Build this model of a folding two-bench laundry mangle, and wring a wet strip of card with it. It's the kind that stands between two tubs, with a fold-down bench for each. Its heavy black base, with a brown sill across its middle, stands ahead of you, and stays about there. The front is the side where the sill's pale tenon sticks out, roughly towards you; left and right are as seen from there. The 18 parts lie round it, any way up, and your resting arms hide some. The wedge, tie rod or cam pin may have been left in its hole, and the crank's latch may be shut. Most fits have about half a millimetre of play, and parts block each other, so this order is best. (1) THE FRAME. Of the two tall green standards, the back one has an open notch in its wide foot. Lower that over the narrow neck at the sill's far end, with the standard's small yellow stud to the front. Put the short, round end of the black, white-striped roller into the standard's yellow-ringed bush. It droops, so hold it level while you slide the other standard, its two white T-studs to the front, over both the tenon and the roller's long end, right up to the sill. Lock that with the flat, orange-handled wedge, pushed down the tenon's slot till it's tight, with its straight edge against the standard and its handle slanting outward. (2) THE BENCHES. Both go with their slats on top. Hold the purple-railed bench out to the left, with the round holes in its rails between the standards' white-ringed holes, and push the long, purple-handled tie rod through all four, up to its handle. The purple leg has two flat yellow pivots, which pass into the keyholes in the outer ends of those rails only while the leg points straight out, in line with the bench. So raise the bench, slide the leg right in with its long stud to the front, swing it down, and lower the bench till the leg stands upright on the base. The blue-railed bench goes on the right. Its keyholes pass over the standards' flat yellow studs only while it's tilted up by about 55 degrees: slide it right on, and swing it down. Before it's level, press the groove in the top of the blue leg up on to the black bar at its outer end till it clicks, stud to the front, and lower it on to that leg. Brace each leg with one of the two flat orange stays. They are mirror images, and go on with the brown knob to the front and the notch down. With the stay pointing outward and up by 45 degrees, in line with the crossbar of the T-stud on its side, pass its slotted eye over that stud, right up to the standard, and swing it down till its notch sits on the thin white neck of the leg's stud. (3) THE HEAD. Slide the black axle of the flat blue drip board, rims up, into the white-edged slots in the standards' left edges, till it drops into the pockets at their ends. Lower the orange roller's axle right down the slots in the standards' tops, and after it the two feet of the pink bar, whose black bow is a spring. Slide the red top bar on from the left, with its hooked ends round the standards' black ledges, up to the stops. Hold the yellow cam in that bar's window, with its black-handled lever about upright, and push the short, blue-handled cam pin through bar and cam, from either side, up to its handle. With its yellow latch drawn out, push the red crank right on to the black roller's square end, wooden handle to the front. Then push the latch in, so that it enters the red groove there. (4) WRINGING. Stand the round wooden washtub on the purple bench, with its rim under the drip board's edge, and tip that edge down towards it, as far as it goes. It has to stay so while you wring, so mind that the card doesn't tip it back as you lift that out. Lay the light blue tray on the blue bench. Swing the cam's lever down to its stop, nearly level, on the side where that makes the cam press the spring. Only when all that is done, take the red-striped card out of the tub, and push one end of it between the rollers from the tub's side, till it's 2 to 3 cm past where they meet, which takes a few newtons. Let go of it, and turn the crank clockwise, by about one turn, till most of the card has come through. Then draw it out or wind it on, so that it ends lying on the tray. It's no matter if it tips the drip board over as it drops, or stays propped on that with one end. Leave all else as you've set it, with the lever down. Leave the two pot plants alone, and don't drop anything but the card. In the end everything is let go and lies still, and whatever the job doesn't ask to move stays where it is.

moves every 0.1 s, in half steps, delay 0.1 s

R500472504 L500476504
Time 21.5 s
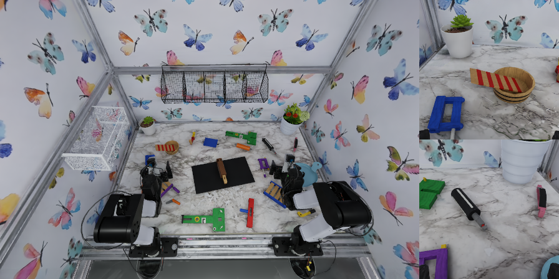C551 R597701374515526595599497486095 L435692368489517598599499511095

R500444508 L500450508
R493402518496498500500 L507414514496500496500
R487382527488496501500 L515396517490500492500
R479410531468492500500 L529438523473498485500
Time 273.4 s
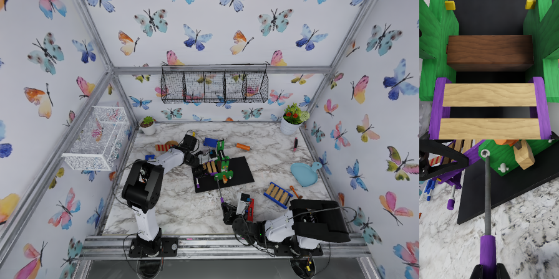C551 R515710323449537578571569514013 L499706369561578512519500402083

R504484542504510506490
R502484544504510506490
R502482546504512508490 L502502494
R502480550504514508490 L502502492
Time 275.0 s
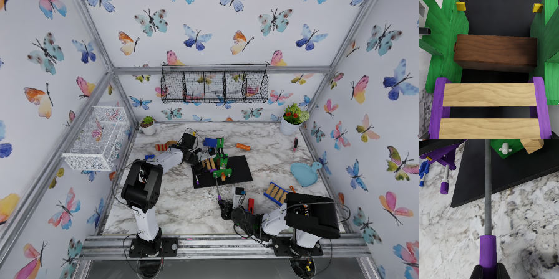C551 R512715327443543570572566518013 L497704373560578518522505403083

R504498504 L509510470488506499490
R504498504 L509510470488506499490
R502496504 L507508478492504500490
R502498504 L502502492496502500490
R504496504 L500500500500500500490
R504496504
R502496504
R502498504
R502498504
R502498504
R502498504
R502498504
R502498504
R502498504
R502498504
R502498504
R502498504
R502498504
hold
R500500502500500500490
R500500500
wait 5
R506494508502500502490
R509490514504500502490
R509492514508502506490
R507496512514504509490
R499492512514512511490
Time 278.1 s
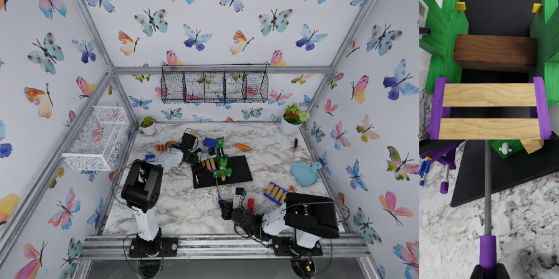C551 R512715327442542570572567520013 L497704373560578518522505403083

R493486512510520508490
R493472512502524506490
R493464514496526506490
R503458516494518504490
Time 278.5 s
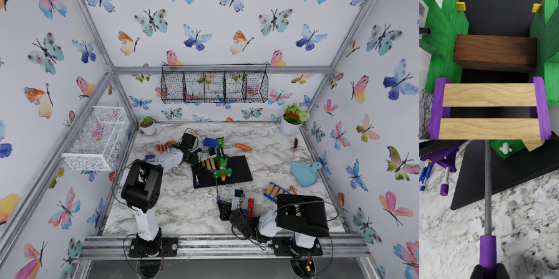C551 R511716327444540573572567518013 L497704373560578518522505403083

R513454519492512504490
R521458523496506506490
R525468523498500506490
R527480523508500506490
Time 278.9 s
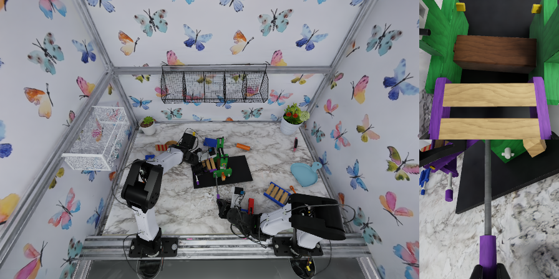C551 R510712327446544572572569512013 L497704373560578518522505403083

R529486519516502507490
R523490517522510509490
R515492519524516509490
R507484516522526509490
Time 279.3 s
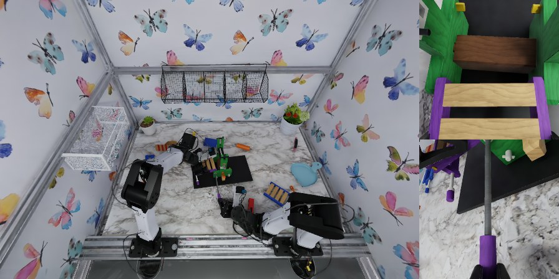C551 R511712328443542570570570515013 L497704373560578518522505403083

R503476514518530507490
R505464516508532506490
R507454518502532506490
R515448521498526506490
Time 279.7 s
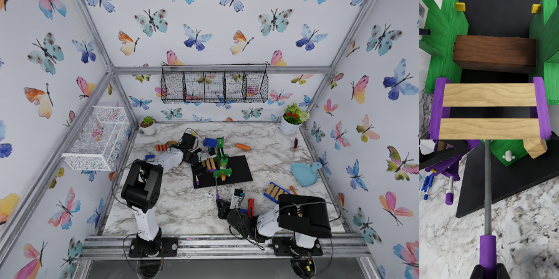C551 R509713328448539576571570513013 L497704373560578518522505403083

R525444523496520506490
R531452523504512506490
R533464526510508506490
R529472525512508507490
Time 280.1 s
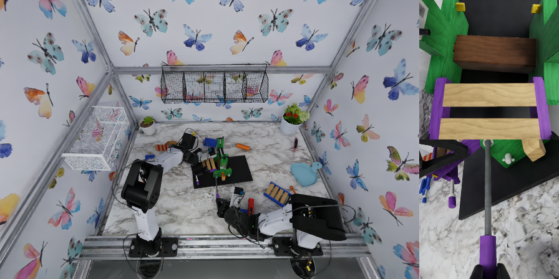C551 R509710328449543575571570508013 L497704373560578518522505403083

R525474525516512507490
R521476523516514509490
R517480519514514507490
R515482515512510505490
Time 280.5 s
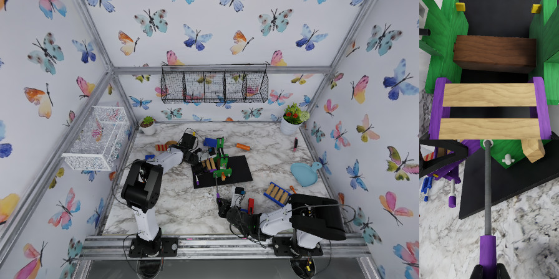C551 R510711328448542574570571509013 L497704373560578518522505403083

R517482515512510503490
R517482513512510503490
R517482513512510503490
R517482513512510503490
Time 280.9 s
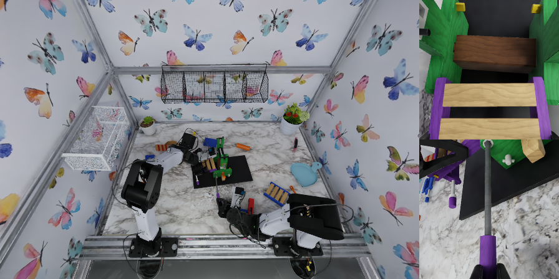C551 R510711328448541574570571510013 L497704373560578518522505403083

R517480513512510503490
R517480513512510503490
R517480513510510502490
R513482513508510502490
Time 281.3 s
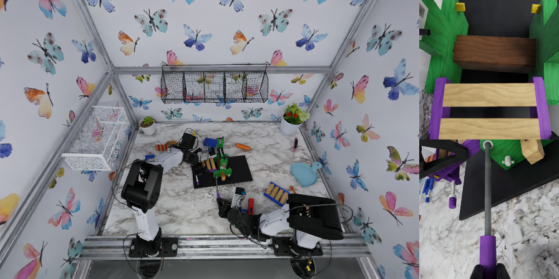C551 R510711328448541575570571511013 L497704373560578518522505403083

R511482513508510502490
R509482512506510502490
R509484512506510504490
R507484512504508504490
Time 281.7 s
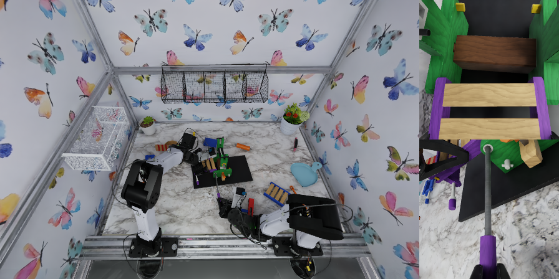C551 R511710328448540576570570511013 L497704373560578518522505403083

R508486510504508504490
R506488508502506504490
R504492508
R502494506
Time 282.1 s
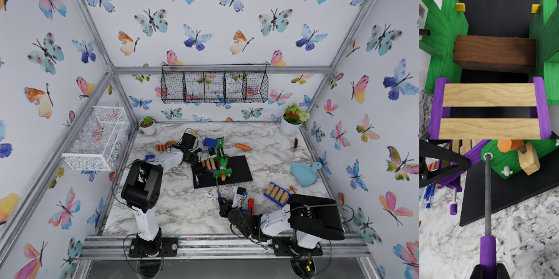C551 R512709329450538578570570511013 L497704373560578518522505403083

hold
hold
hold
R496502500
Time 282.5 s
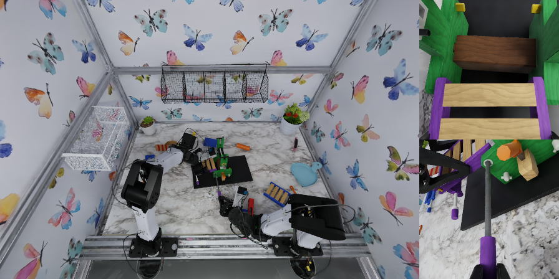C551 R512708330451537579570571510013 L497704373560578518522505403083

R496504498
R496504498
R494510492496492498490
R491518486494486496490
R487526481490480494490
R483532475488474491490
R485538475494474494490
R485542477500476494490
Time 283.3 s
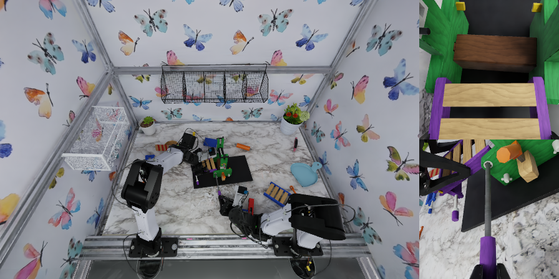C551 R512708330450537579569572510013 L497704373560578518522505403083

R479536483500484496490
R473526489496492494490
R472512493490496494490
R474502497484500493490
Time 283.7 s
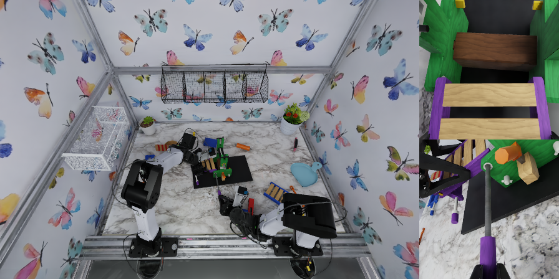C551 R512709331450534580568573511013 L497705373559579518522505403083

R484494501480496493490 L504498500
R492486506478492495490 L504498500
R500490506484486497490
R506496506490482498490 L504498500
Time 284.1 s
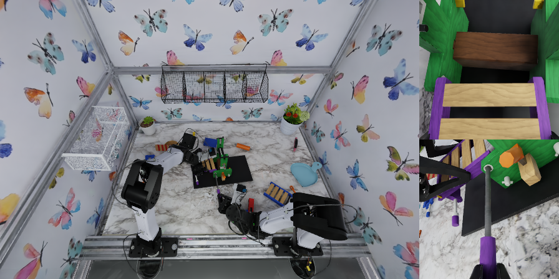C551 R511707332452540578570571506013 L497705373559579518522506403083

R506504508500482500490 L504496500
R508512508506484502490 L504496500
R500516506512492505490 L504498498
R492518506516498505490 L504496500
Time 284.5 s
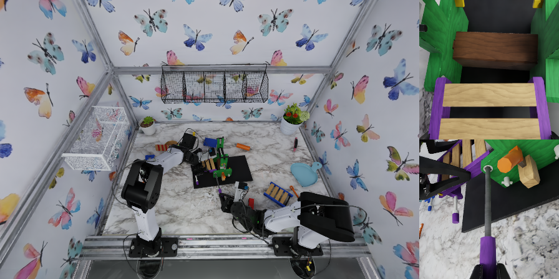C551 R513707332448540575569572510013 L497705373559579518521506403083

R484514505512506503490 L504496500
R480508503508512500490 L504496500
R480498499498512498490 L504496500
R482490497492512498490 L502498500
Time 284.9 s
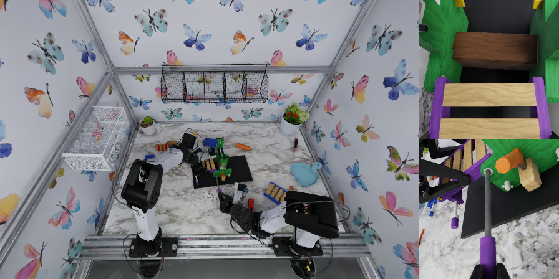C551 R512708334450535579568573511013 L497705372559579518522506403083

R490486500488504497490
R498482500484498497490
R506486500488490499490 L502496500
R508492500490484502490 L502496500
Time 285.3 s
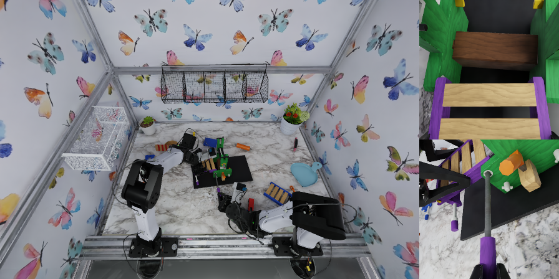C551 R512707334454539579571571506013 L497705372559579518522505403083

R504502500498486504490 L502496500
R500510498506490504490 L504494500
R494510498506496506490 L504494500
R488508497504500504490 L504494502
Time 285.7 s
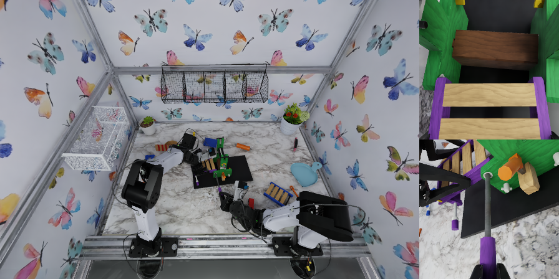C551 R513706334450540577570571508013 L497705372559579518523504403083

R486510493500498500490 L504494502
R486512489 L504494502
R487514487498494498490 L504494502
R487514487498494498490 L504494502
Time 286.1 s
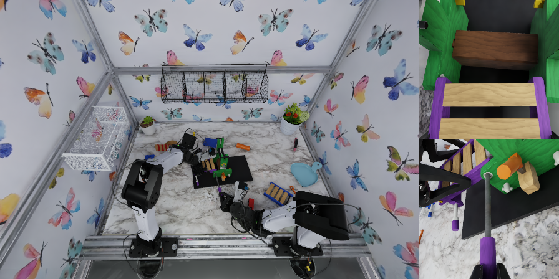C551 R513707334450538578569572509013 L497705372559579517523504403083

R487514487496494496490 L504494502
R489514487496494496490 L504494502
R489514487496494496490 L504494502
R488514489498494496490 L504496502
R488514489498494496490 L504494502
R488514489496494496490 L504494502
R488512489496492498490 L502496502
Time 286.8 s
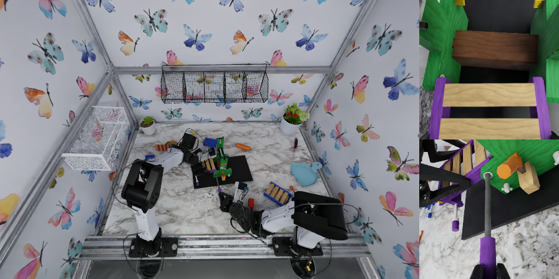C551 R513707334451538579569572508013 L497705372559579517523505403083

R490512490496492498490 L502496502
R490512490496492498490 L502496502
R490510490496492498490 L502496502
R490510490496492498490 L504496502
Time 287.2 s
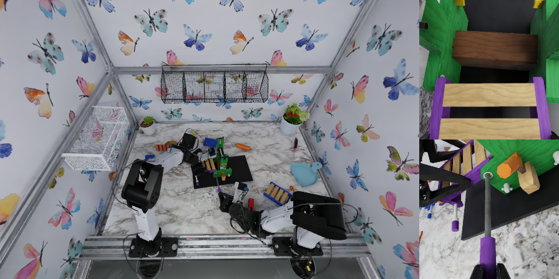C551 R513707334451537579569572508013 L497705372559579518523505403083

R492510490496492498490 L502496502
R492510490496492498490 L502496502
R492510490496492498490 L502496502
R492510492496492498490 L502496502
R492510492496492498490 L504496500
R494506496498496498490 L504496502
R498500500500498500490 L504496500
R500496504500502500490 L504496500
R502492508502504502490 L504496500
R502492508 L504496500
R501492512 L504496500
R499492518 L504496500
R499492524 L504496500
R499492526 L504496500
R496492532 L504496500
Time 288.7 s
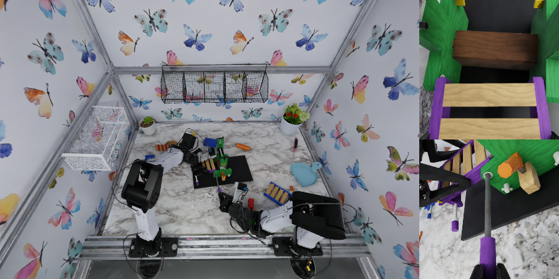C551 R512707334452537579569572509013 L497705372559579518522505403083

R500500500500500500490 L504496500
R500500500 L504496500
L504496500
L504496500
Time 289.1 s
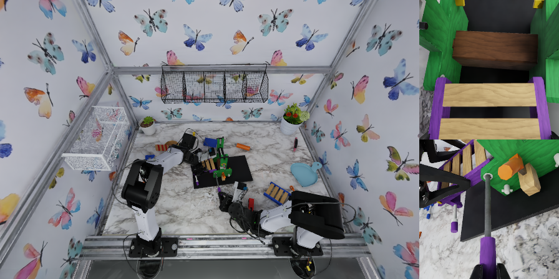C551 R512707334452537579569571509013 L497705372559579518522505403083

L502496500
L500498500
L500500500500500500490
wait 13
R504496504502500502490
R510492510
R507498516508500504490
R505504522514502505490
R495504524516510505490
R487502519514516503490
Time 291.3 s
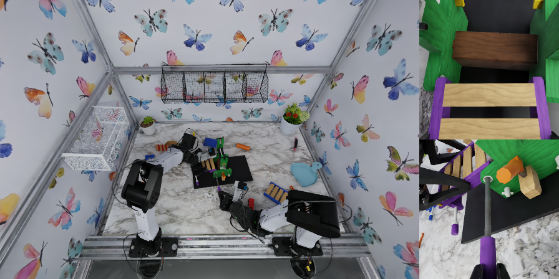C551 R512708336450534580567573511013 L497705372559579517522505403083

R487492515504518498490
R489486514498518496490
R498482510492510494490
R502476508488502495490
